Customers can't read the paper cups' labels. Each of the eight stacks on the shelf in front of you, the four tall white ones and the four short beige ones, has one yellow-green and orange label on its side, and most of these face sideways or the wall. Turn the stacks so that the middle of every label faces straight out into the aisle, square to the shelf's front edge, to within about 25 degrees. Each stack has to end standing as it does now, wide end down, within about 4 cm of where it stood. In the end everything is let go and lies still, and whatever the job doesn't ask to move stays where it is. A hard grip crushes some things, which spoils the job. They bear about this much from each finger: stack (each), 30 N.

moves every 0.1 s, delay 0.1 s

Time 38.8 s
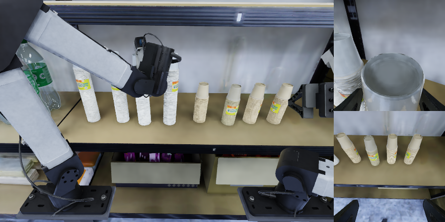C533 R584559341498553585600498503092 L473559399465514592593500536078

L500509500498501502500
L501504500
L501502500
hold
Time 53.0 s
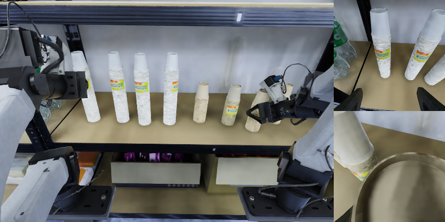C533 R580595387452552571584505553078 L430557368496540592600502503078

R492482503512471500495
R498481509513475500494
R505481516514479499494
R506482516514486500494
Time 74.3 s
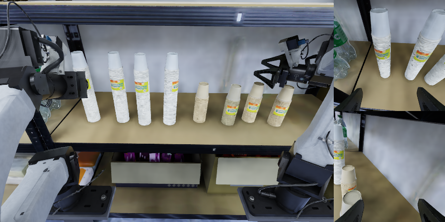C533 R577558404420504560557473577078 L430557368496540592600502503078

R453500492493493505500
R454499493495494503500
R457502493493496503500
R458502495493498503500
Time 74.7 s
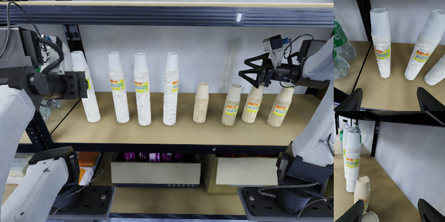C533 R562558401413503549547476585078 L430557368496540592600502503078

R458501496494499503500
R461501496493499503500
R461502496492500504500
R460501497494501503500
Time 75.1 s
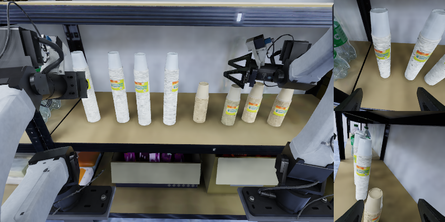C533 R548557399409503541540478589078 L430557368496540592600502503078

R463501497493502503500
R464500497493502504500
R463499498494502504500
R464500498493502504500
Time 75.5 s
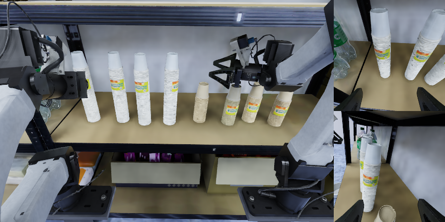C533 R534557397406501535534480592078 L430557368496540592600502503078

R469503498492503503500
R476505499493504503500
R480506500494503502500
R484508501493503502500
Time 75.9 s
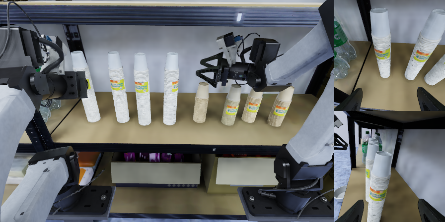C533 R524555395405500531531483594078 L430557368496540592600502503078

R487509501493503501500
R489506501495504501500
R490504501496504501500
R491504502495504501500
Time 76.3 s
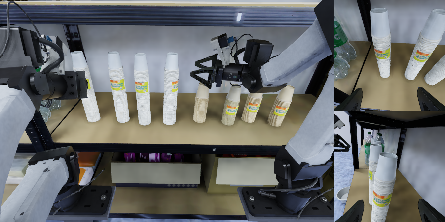C533 R520557394404500530529486595078 L430557368496540592600502503078

R491505502496503501500
R491504502496503501500
R493503502496504501500
R496502503497504501500
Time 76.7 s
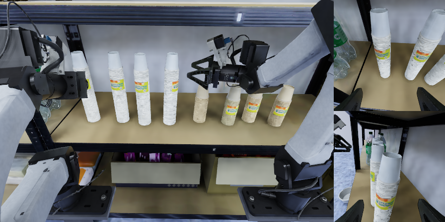C533 R517557393404501528528487595078 L430557368496540592600502503078

R498501504497504501500
R499501504498504501500
R499501503498504501500
R499501503498504501500
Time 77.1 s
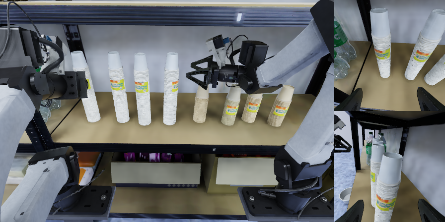C533 R517557394404500529528488595078 L430557368496540592600502503078

R499502502497504501500
R500502501498503500500
R500503500
R500502499
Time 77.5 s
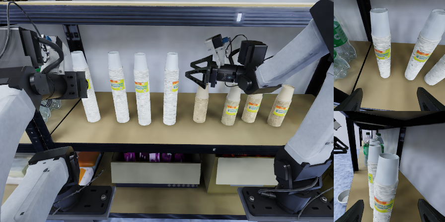C533 R517557395405500532532489594078 L430557368496540592600502503078

R500501498
R500500498
R500499498
R500498498
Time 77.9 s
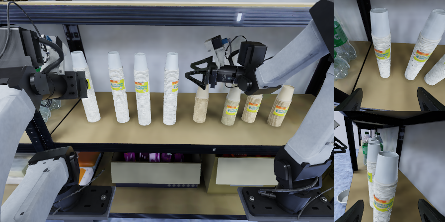C533 R517558395405501532532491594078 L430557368496540592600502503078

R500498498
R500498498
R500498499
R500498499
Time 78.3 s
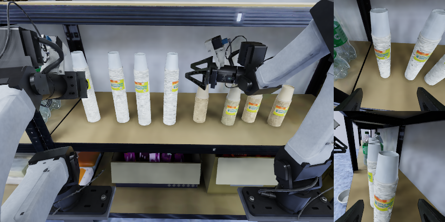C533 R517558394405501532532490594078 L430557368496540592600502503078

hold
hold
hold
hold
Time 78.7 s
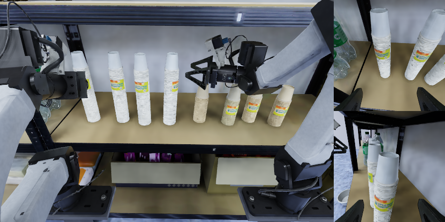C533 R517558394405501532532490594078 L430557368496540592600502503078

hold
R498497499505501500500
R496494499510502501500
R488493501513504501500
R482495505512506502500
R473504510501503502500
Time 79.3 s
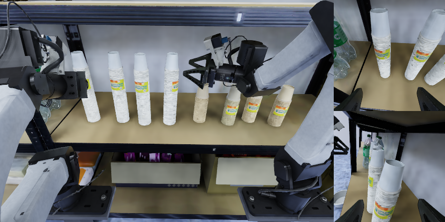C533 R513553392405494531532477592078 L430557368496540592600502503078

R468516516489500502500
R468516521484499502495
R471507523484500503495
R477502520486501503494
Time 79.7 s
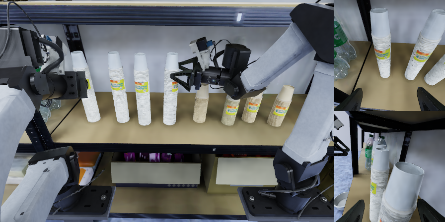C533 R502558394404497528529487595073 L430557368496540592600502503078

R481503516488501503494
R489503513492501502494
R494503512494502502494
R497501511496502501494
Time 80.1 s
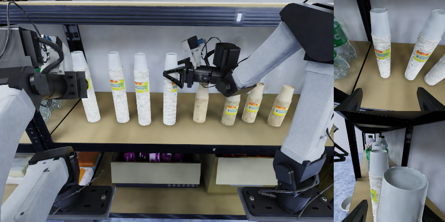C533 R498558396404498528528495596065 L430557368496540592600502503078

R498501510497502501494
R497501509498502501494
R497501509498501501494
R498501507499501501494
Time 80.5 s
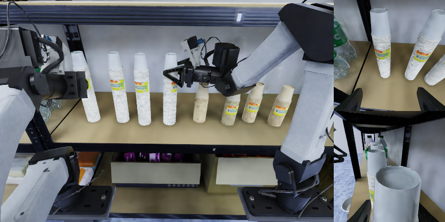C533 R498559397404498529529498596056 L430557368496540592600502503078

R499499505500501500494
R500498502500501500494
R500499501501500500495
hold
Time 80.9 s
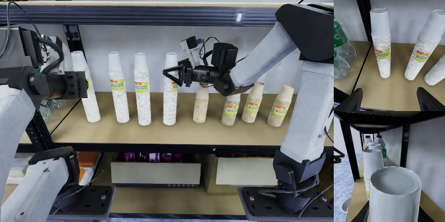C533 R497559398404498529530498596051 L430557368496540592600502503078

hold
R502498504500505500507
R503497508500510500500
R505496510500518501500
